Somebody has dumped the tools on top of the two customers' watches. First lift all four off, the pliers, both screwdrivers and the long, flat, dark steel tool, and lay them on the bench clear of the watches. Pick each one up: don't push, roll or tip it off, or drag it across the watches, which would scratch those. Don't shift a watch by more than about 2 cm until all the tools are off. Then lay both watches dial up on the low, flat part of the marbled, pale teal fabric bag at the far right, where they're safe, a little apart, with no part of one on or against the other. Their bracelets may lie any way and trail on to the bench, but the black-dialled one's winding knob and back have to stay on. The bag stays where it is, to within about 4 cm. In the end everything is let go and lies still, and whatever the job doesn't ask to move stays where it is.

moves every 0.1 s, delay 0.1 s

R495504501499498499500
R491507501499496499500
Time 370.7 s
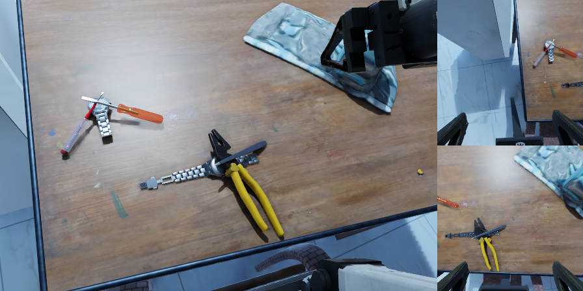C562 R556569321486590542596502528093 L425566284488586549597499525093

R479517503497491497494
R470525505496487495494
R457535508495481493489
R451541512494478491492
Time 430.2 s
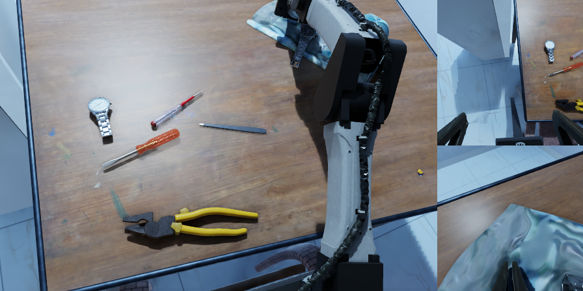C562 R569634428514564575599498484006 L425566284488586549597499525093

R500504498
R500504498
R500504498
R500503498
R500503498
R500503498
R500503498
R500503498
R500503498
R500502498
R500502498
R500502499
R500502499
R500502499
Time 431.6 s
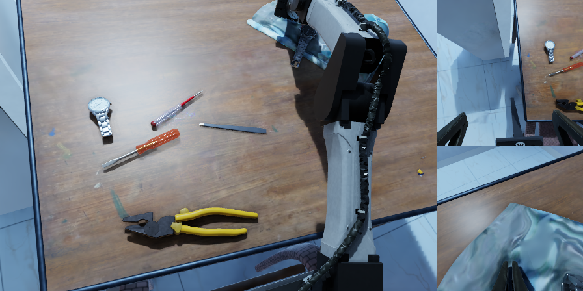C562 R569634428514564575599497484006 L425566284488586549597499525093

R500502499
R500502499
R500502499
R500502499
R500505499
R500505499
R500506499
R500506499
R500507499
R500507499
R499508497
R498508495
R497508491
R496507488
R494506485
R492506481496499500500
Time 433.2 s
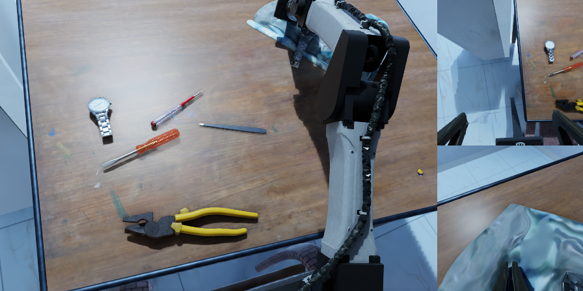C562 R569635427514562577599498484006 L425566284488586549597499525093

R492506479495499500500
R493507479495500500500
R493507482496500500500
R493506484496500500500
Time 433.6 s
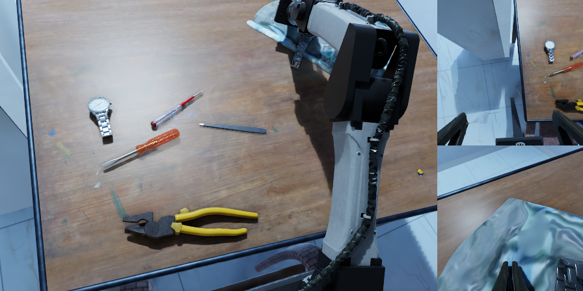C562 R569635423514562577599498484006 L425566284488586549597499525093

R492503485
R492502486
R491501486
R490501487
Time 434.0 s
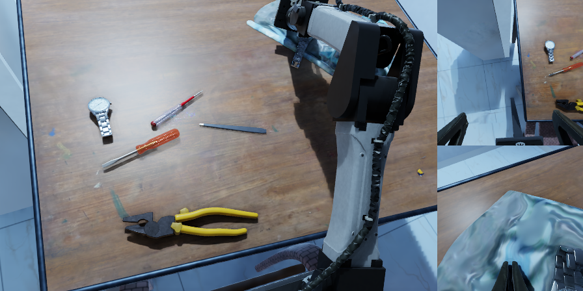C562 R569636421514563576599498484006 L425566284488586549597499525093

R491500489
R491500491
R492500492
R492500493
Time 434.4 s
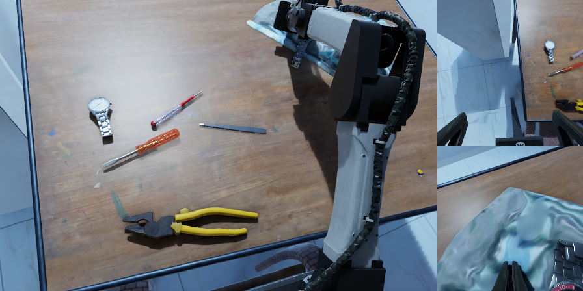C562 R568637420514564576599498484006 L425566284488586549597499525093

R500500500500500500500
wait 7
R500491500
R499483500
R501466499
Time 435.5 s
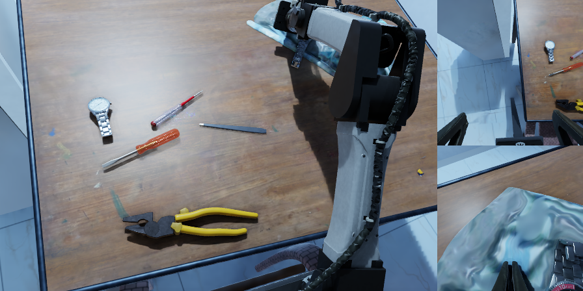C562 R568637419514564575599497484006 L425566284488586549597499525093

R502450498500501500500
R510431492499505502517
R518415487499509503517
R528399483501513503529
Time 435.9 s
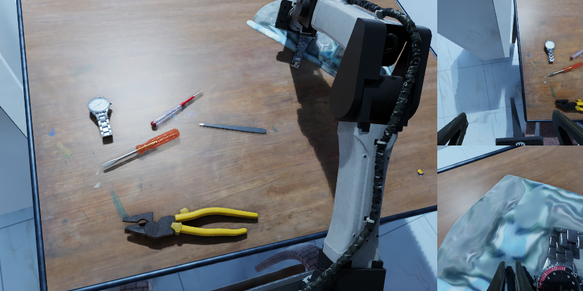C562 R568635413514575564598496483022 L425566284488586549597499525093

R537388480503516503520
R548398472502519503529
R554417464500520503518
R557443455498520503527
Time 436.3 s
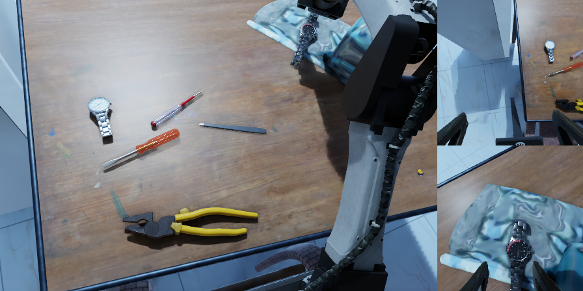C562 R577615407520580557596497471054 L425566284488586549597499525093

R557459452497520503517
R552465457499518503522
R547464464501516501513
R535463478505512500512
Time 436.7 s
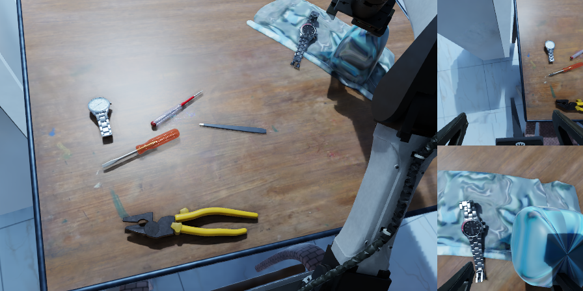C562 R596612389525589538587496452088 L425566284488586549597499525093

R526463487507509499505
R515463498510506497500
R510462505511503497500
R507461510513502496500
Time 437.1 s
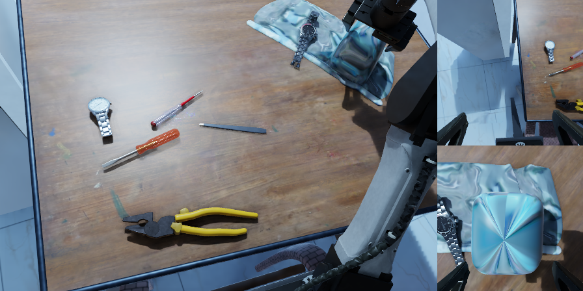C562 R601613383526592531584494446092 L425566284488586549597499525093

R507460512514502496500
R506459514515501495500
R507459514515501495500
R507462514514501496500
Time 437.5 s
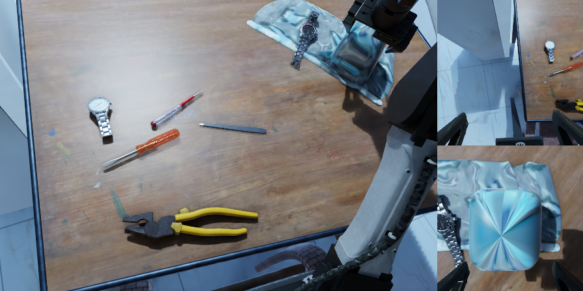C562 R601611382526591531584495446092 L425566284488586549597499525093

R506472513511501496500
R504486510507501498500
R502496508503501499500
R502500505
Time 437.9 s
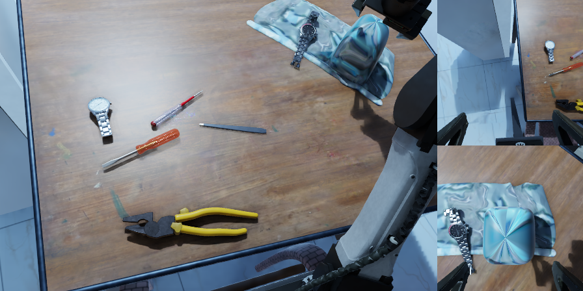C562 R602603385529587540583498445092 L425566284488586549597499525093

R501501503
R500507501
R499509500
R499509500
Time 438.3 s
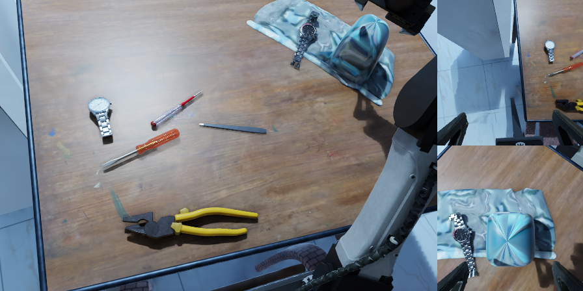C562 R602601386530585542583499444092 L425566284488586549597499525093

R500509499
R500509499
R500508498
R500505498
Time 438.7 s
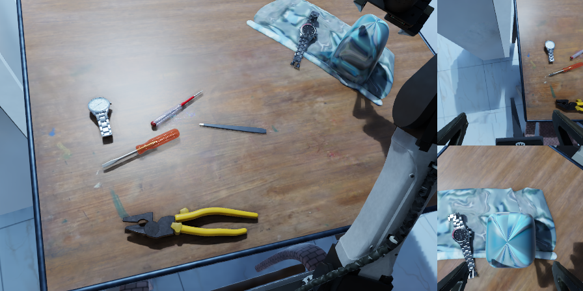C562 R602602386530586542583498444093 L425566284488586549597499525093

R499502498
R499501498
hold
hold
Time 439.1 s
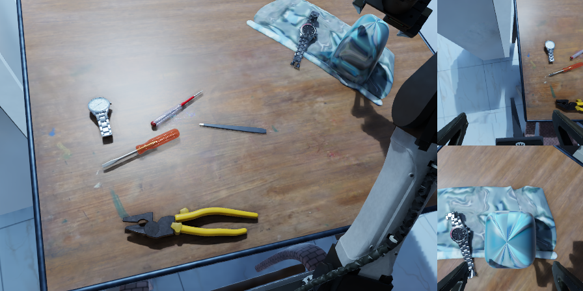C562 R602603386530586541583498444093 L425566284488586549597499525093

R501505502
R503509504500499500500
R505515508
R506519511
R506521511500498500500
R506516509
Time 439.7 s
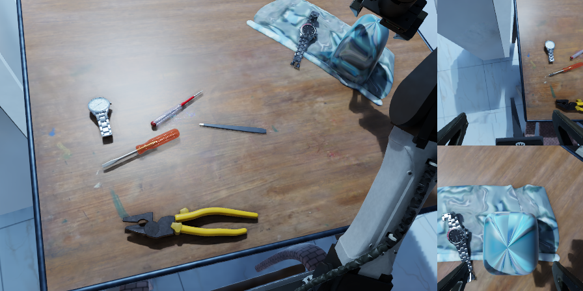C562 R603608387529587539583497444093 L425566284488586549597499525093

R506511508
R505508508502498500500
R504509508502498500500
R503512508
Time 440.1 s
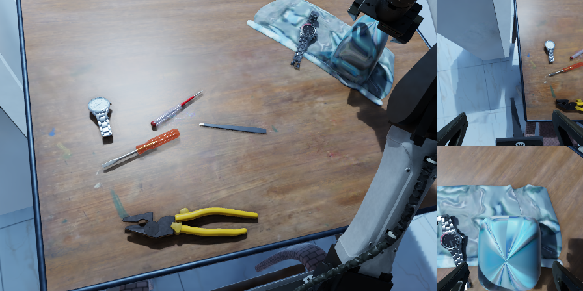C562 R604610389530587540583497444093 L425566284488586549597499525093

R503513507
R502513506
R502512505
R502509504
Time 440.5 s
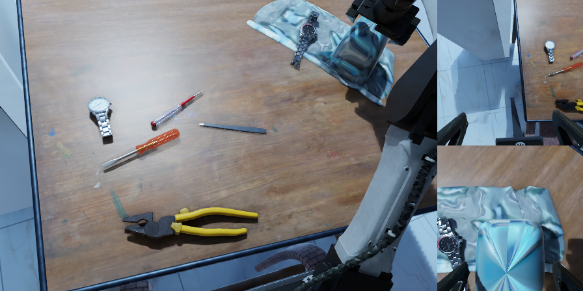C562 R605612390530587540583497445093 L425566284488586549597499525093

R502506504
R501505503
R501505503
R501505503
R500505503
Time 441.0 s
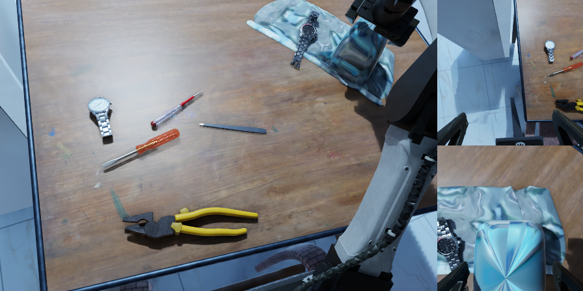C562 R605613390530586540583497445093 L425566284488586549597499525093

R500505502
R500504501
R500502501
hold
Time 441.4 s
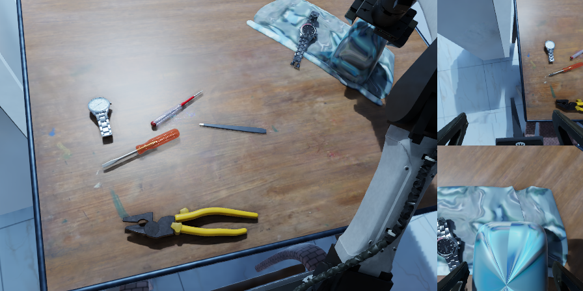C562 R605614391529587541584498446093 L425566284488586549597499525093

hold
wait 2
R500499500500500500495
R500499500500500500495
R500499500500500500494
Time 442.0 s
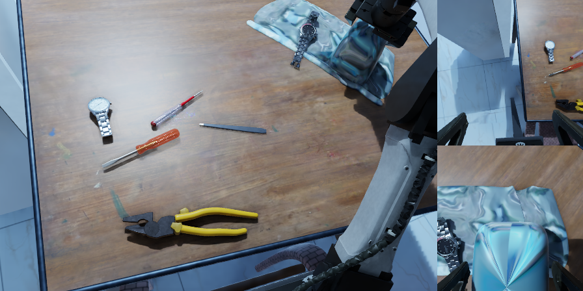C562 R605615391529587541584498446088 L425566284488586549597499525093

R500499500500500500494
R500499500500500500494
R500499500500500500494
R499499500500500500494
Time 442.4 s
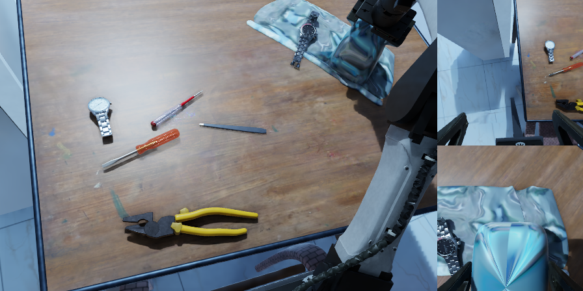C562 R605615391529587541584498446082 L425566284488586549597499525093

R499499500500500500494
hold
hold
hold
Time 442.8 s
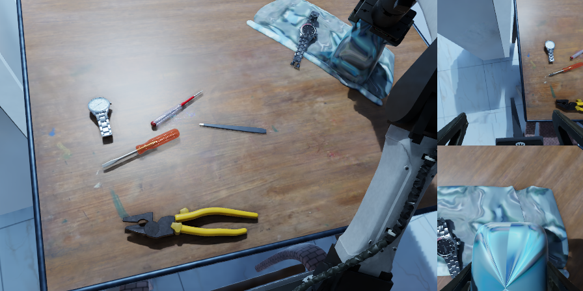C562 R606615391529587541584498446076 L425566284488586549597499525093

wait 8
R500499500500500500495
R500499500500500500495
R500499500501500500494
R500499500501500500495
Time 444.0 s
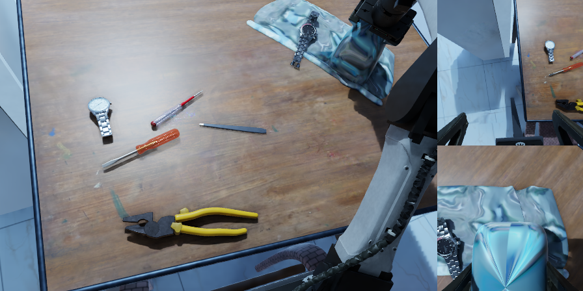C562 R605615391529587541584498446073 L425566284488586549597499525093

R500499500501500500495
hold
R500498500501500500507
R500497500
R500497498500499500500
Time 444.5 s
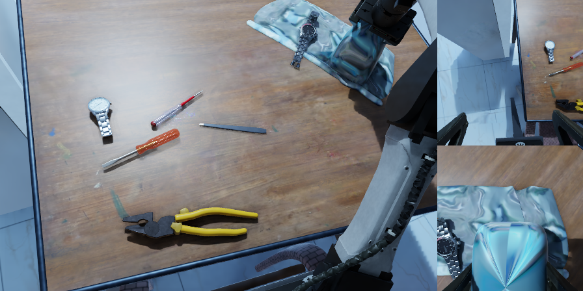C562 R605615391529587541584498446073 L425566284488586549597499525093

R499496497
R499496494500496500500
R498497490500495500500
R498496487500493500500
R498496485499493500500
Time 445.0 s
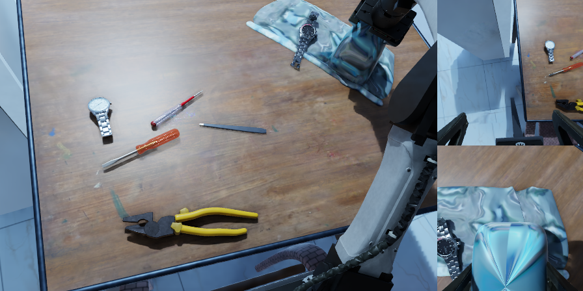C562 R605615390528586543585498448073 L425566284488586549597499525093

R499496486499494500500
R499497486498494500500
R499497485498494501500
R499497486498495501500
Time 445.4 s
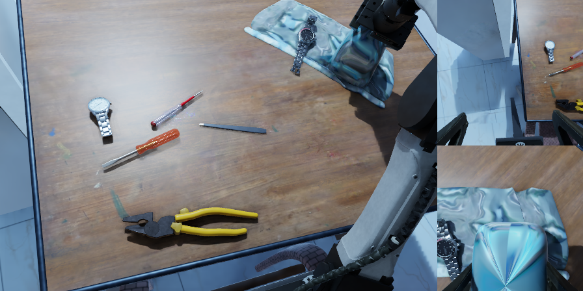C562 R605615388527585545588498452073 L425566284488586549597499525093

R499497487498496501500
R499498489498496501500
R499498490498497501500
R499498491498498501500
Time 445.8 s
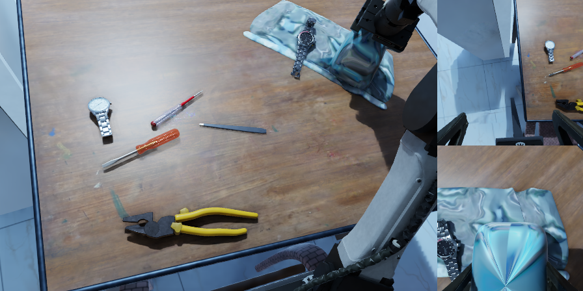C562 R605615386526585545589498454073 L425566284488586549597499525093

R499498491498498501500
R499498491498498501500
R499498491498498501500
R499498492
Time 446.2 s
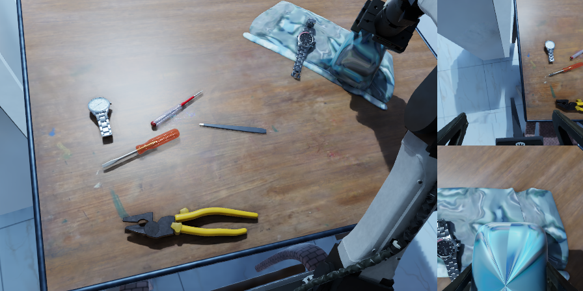C562 R605615385525585546590498456073 L425566284488586549597499525093

R499498494
R499498496
R499498497
R499498498
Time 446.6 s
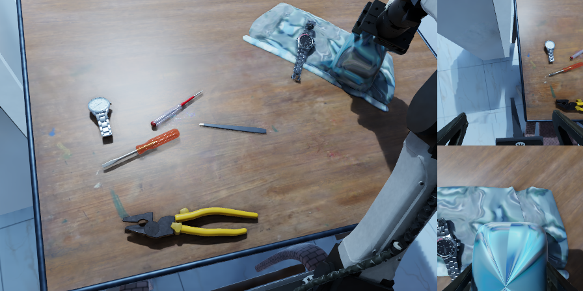C562 R605615384524586545590498457073 L425566284488586549597499525093

R500498500
R500498501
R500498501
R500498502
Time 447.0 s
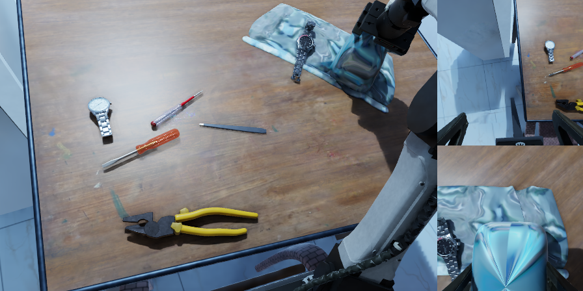C562 R605615383523587544590498457073 L425566284488586549597499525093

R500498502
R501498502
R500498502
R500498502
R500498502
R500498502
R500498502
R500498502
R500498502
R500498501
R500498501
R501498501500500500521
R501498501500500500521
R500500501500500500513
R500501502
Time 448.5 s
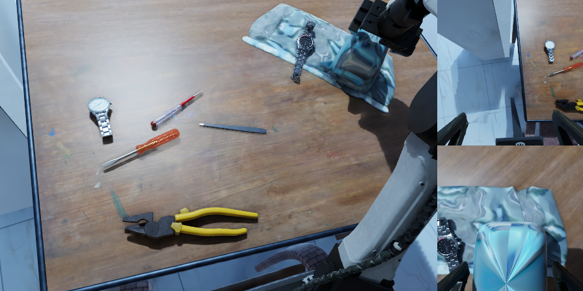C562 R605614383523587544590498457093 L425566284488586549597499525093

R500501502
R501501502
R500493500
R499484498
R493470493
R489460488
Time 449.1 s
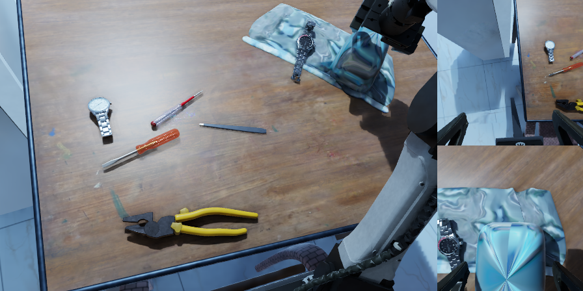C562 R605611383523587544590498457093 L425566284488586549597499525093

R470463481501496500500
R453470477502493500500
R432487473502490500500
R422500475502488500500
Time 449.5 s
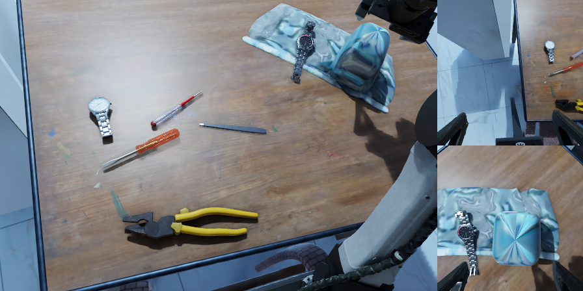C562 R594599376521585548592499462093 L425566284488586549597499525093

R422510478503488499500
R427512481504489499500
R430513483506490499500
R431512483507490499500
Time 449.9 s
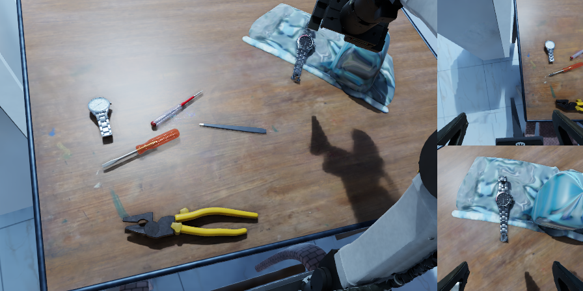C562 R570602368512586550597500476093 L425566284488586549597499525093

R431514483507490499493
R431516483508490499493
R431517483508491499492
R432519483507491499500
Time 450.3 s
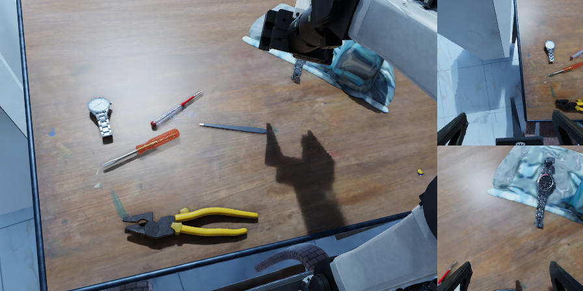C562 R542607358503583555600501493085 L425566284488586549597499525093

R431518484507492499494
R432518483508492499500
R432519482508492499494
R433523481507492499500
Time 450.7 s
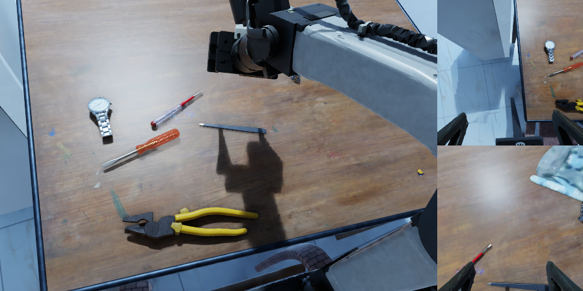C562 R518611351494580560600501509078 L425566284488586549597499525093

R433526483506492499494
R433531482505492498500
R433534481504492498494
R431531481505492498500
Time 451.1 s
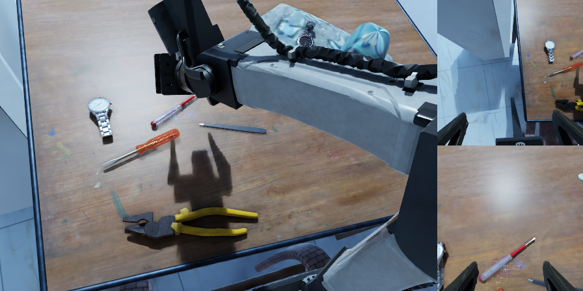C562 R495618342486578561597500523071 L425566284488586549597499525093

R430525484506492499495
R429520486507492500500
R438518489507494500495
R447518490506495500500
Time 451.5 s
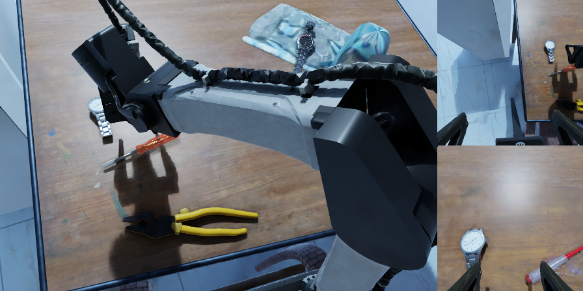C562 R472624335477575562594499535065 L425566284488586549597499525093

R464517494505497499500
R475514497504499499500
R488511500503501499500
R494510502502501498500
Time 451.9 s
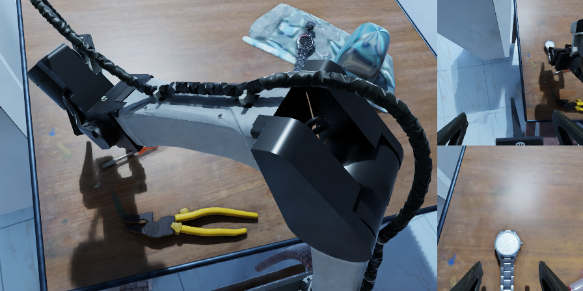C562 R462626332474574562592499540063 L425566284488586549597499525093

R498510502502502498500
R499511502502502498500
R500513501501502497500
R500513501501501497500
